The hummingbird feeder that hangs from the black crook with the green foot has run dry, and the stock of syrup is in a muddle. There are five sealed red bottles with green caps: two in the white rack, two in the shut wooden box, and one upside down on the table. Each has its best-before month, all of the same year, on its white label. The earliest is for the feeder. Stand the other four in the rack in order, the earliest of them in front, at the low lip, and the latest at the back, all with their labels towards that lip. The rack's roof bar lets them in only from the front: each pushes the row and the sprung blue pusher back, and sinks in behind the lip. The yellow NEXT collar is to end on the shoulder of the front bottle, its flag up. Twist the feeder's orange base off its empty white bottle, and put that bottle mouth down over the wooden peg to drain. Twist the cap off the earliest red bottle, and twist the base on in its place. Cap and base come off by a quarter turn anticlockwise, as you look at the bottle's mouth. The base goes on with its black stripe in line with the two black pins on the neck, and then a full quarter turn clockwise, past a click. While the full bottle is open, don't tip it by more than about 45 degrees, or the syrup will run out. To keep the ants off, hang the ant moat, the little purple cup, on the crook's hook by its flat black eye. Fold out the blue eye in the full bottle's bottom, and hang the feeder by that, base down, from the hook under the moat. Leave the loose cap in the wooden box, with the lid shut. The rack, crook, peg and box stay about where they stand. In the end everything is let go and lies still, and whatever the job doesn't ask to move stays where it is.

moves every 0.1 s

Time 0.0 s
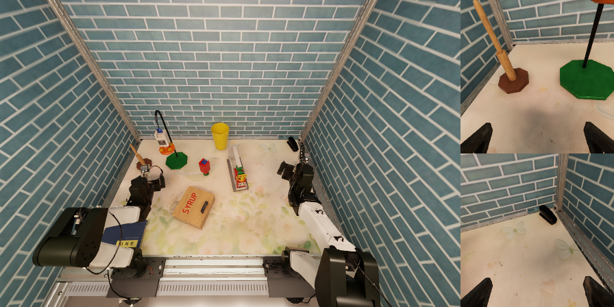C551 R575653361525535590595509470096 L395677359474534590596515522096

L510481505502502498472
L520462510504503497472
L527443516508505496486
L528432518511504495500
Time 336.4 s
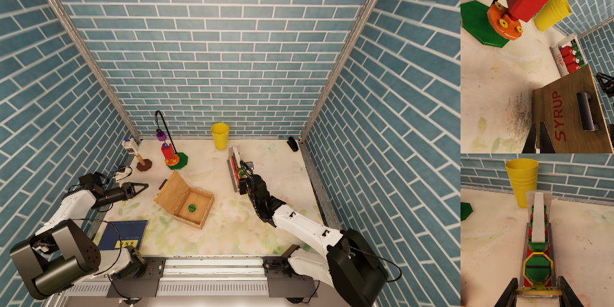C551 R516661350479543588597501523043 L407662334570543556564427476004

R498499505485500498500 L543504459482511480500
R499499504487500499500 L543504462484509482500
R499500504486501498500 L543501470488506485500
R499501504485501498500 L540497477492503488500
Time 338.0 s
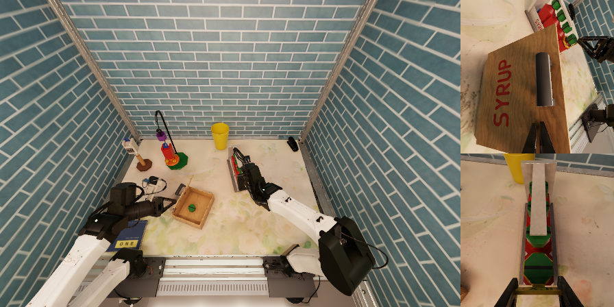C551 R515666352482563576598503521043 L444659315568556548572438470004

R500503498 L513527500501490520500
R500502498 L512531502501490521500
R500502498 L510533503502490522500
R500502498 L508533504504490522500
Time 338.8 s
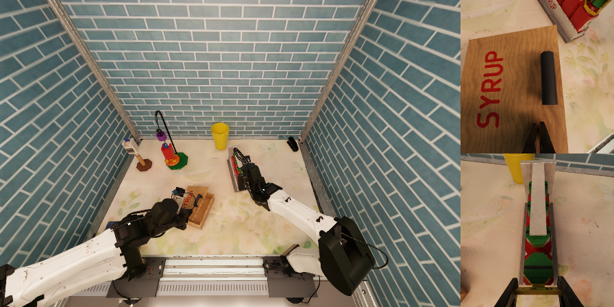C551 R515666352482563576598503521043 L458672310543572554590473465004

R500502499 L500533504509493520500
R500502499 L497533504509494520500
R500502499 L494523505508494514500
R500502499 L493521504506495512500
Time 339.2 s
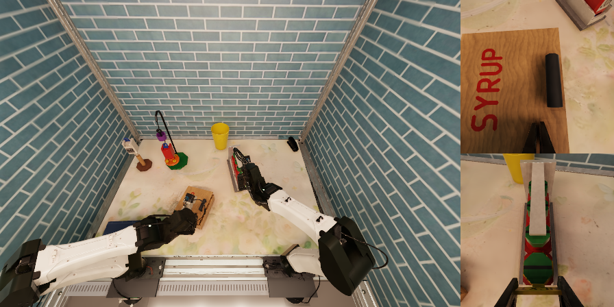C551 R515666352482563576598503521043 L460679310530575559593490465004

L492521503505496510500
L492522501504497510500
L491522500503497510500
L491520500503497509500
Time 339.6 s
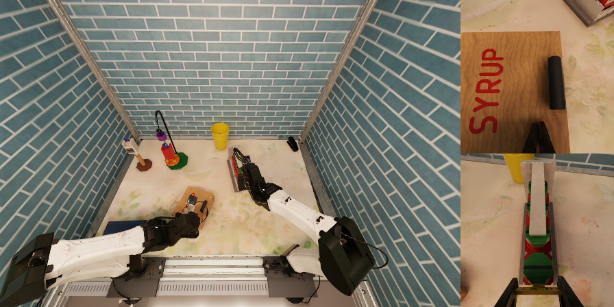C551 R515666352482563576598503521043 L461683310525574562594496466004

L491519500503497508500
L490519500502498508500
L490513501501498507500
L490511501499498506500
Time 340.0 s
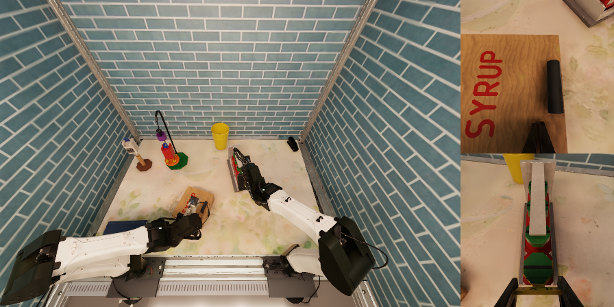C551 R515666352482563576598503521043 L461684311524573564594498467004

L490510500499499506500
L490511499499499506500
L491511498499499506500
L491510498499499506500
L490511499499499506500
L490511499499499506500
L491510499499499506500
L491510498499500506500
L491510497498500506500
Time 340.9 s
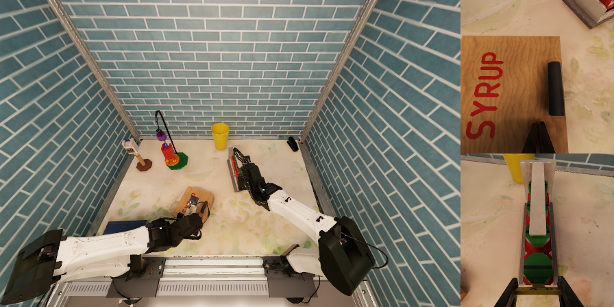C551 R515666352482563576598503521043 L461684311523573565594499467004

L491510497498500505500
R500501499500500500523 L491496492498500505500
R500501499500500500523 L491481487498501505500
R500497501501500501514 L492477488498501504500
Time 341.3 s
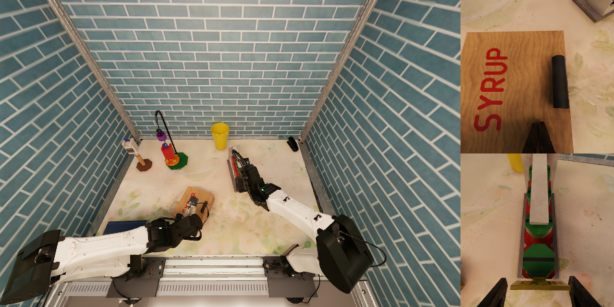C551 R515670350483567572598501522065 L459683310520575563594503467004

R499487506505500503500 L495466489
R498484508506501503500 L498461492
R498484508506501503500 L500459492501499497500
R499485507506501503500 L500469495502498497500
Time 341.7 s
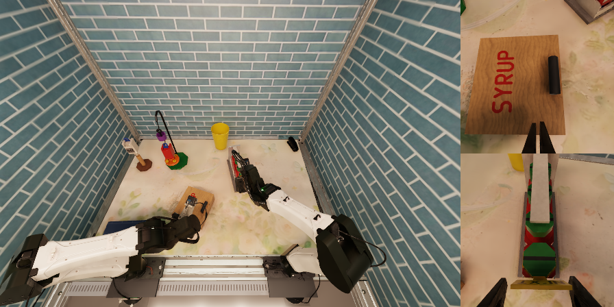C551 R515670350483567572597502522065 L458674306519576562594504465004

R499486506505501503500 L499473496502498498500
R500488505504501502500 L499476497502498498500
R500493503503501501500 L501473498502499496500
R500496502 L502473499503499495500
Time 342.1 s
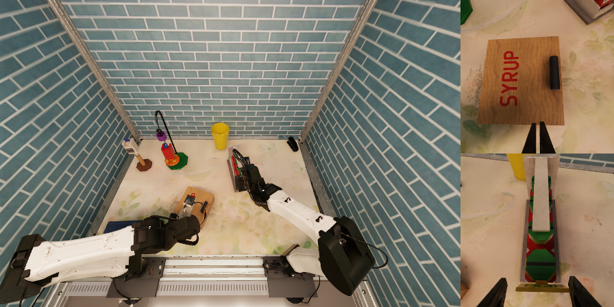C551 R514667351481564575597503522065 L457670305517577561594507466004

R501498502 L502475499503499495500
R501499501 L503476498503499495500
L504476499503499494500
L504476499503499494500
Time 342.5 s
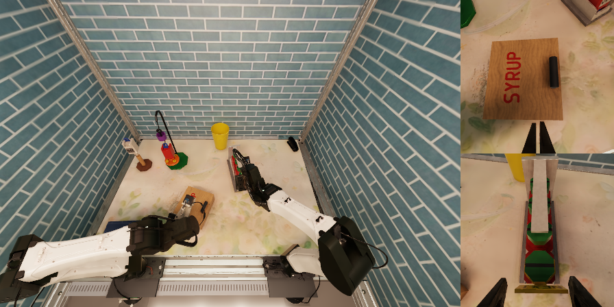C551 R515667352482563575598503522065 L457667304516577561594507466004

L503477500503499494500
L504480501503499494500
L504482502503499494500
L504484502503499494500
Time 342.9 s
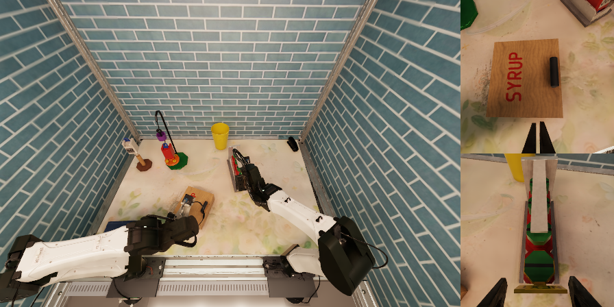C551 R515667352482563575598502521065 L456666304516578561594507466004

L505484502503499494500
L506484502503499493500
L506483502503499493500
L505486502503499494500
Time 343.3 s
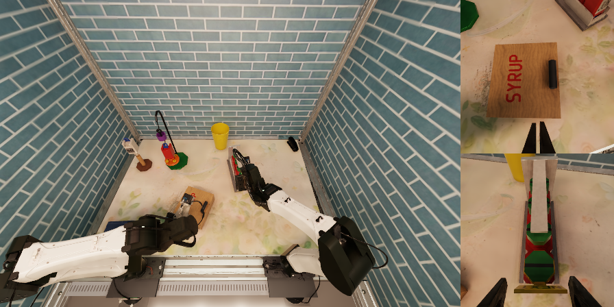C551 R515667352482563575598502521065 L457664304518576562594505467004

L504491501502499496500
L502497501
hold
R504489487
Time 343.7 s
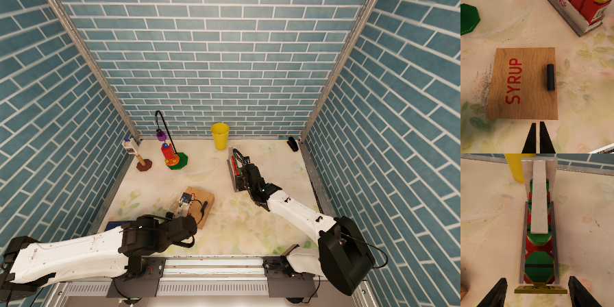C551 R515666352482563575598502521065 L458662304519575563594503467004

R507478473
R510467463
R510465458
R512465462495501498500
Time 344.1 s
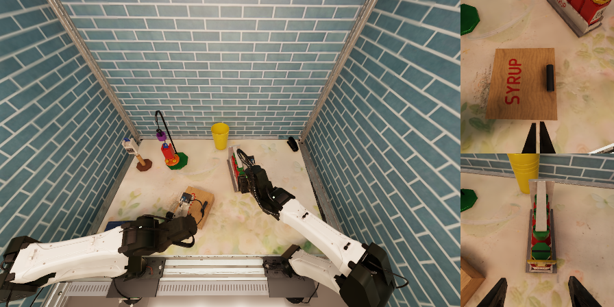C551 R516651343479558579597505523065 L458662304520575563594503467004

R512465464493501496500
R511482474493501495500
R509501482492501495500
R508519488491501494500
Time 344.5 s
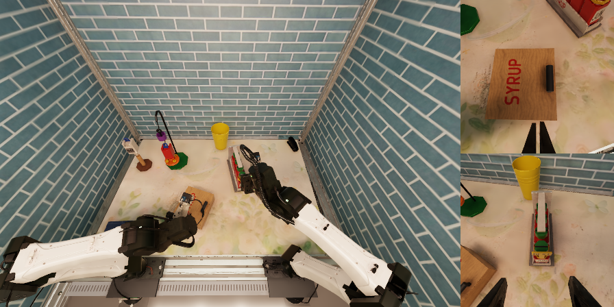C551 R518639337478557579597505523065 L458662304520575563594503467004

R505521492492501495500
R503516495494501496500
R502514496496501497500
R501512497496500498500
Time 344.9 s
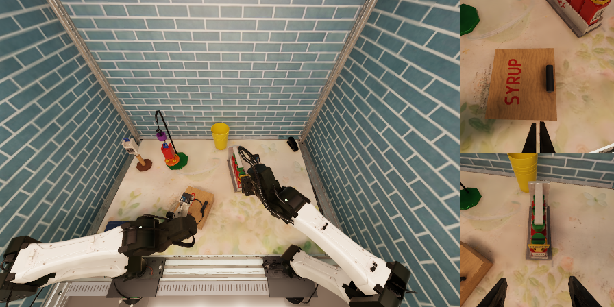C551 R519643336481562576598503522065 L458662304520575563594503467004

R500508498
R500507499
R500506499
R500504499
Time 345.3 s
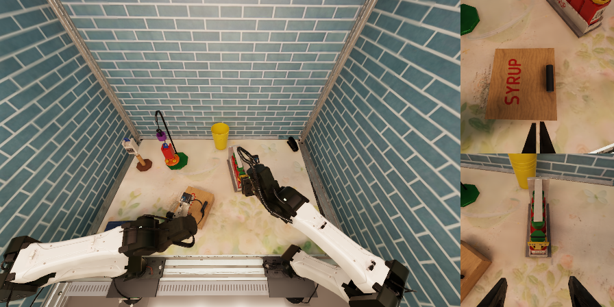C551 R519644335482563575598502522065 L458662304520575563594503467004

R500503499
R499500500
hold
hold
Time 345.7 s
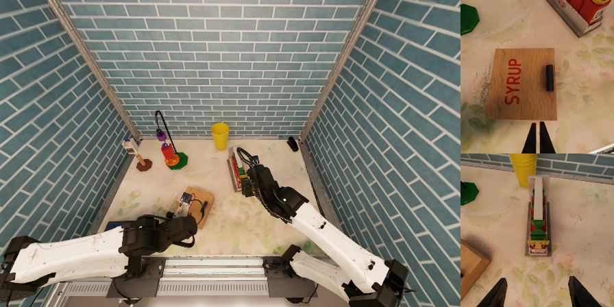C551 R519645335482564575598502522065 L458662304520575563594503467004

hold
hold
hold
L500500500500501500540
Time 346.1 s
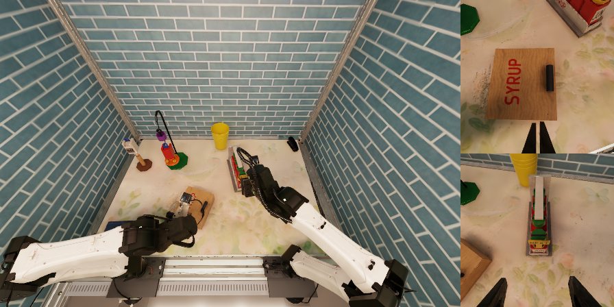C551 R519645335481564575597503522065 L458662304520575563594503467013

L500500500500501500540
L500500499500501500540
L500500499500501500540
L500500499500501500540
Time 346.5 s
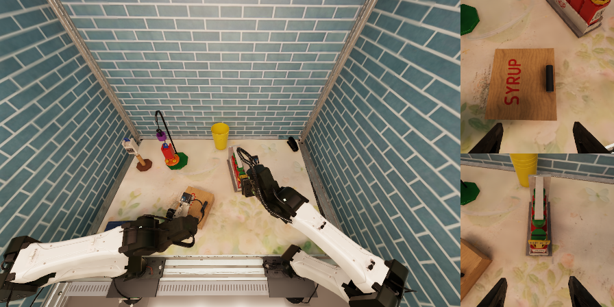C551 R519645335481564575597503522065 L458662304520575563594503467080

L500500500500500500522
L500500500500500500508
hold
hold
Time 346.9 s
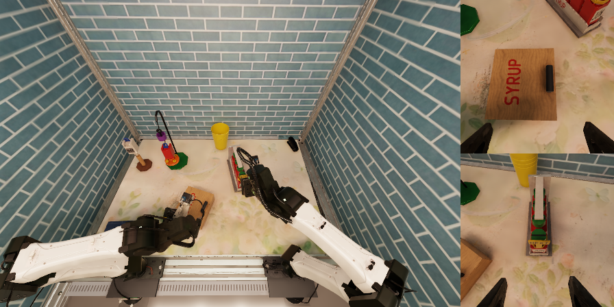C551 R519645335481564575597503522065 L458662304520575563594503467095

hold
hold
hold
hold
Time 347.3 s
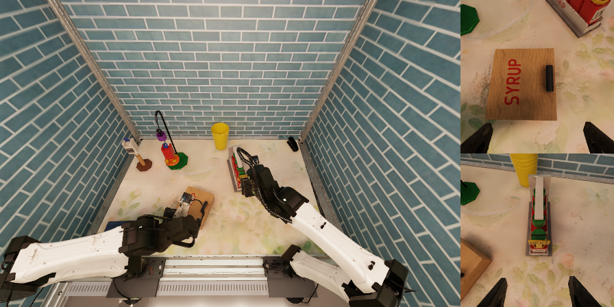C551 R519645335481564575597503522065 L458662304520575563594503467095

hold
hold
hold
hold
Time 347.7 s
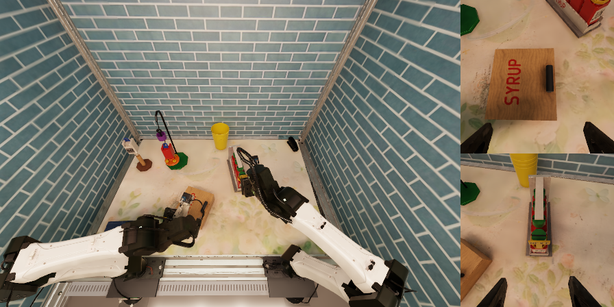C551 R519645335481564575597503522065 L458662304520575563594503467095

hold
hold
hold
hold
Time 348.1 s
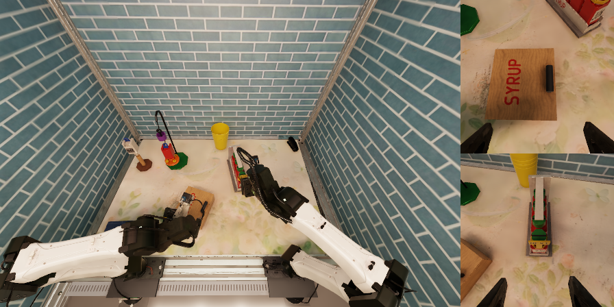C551 R519645335481564575597503522065 L458662304520575563594503467095

done
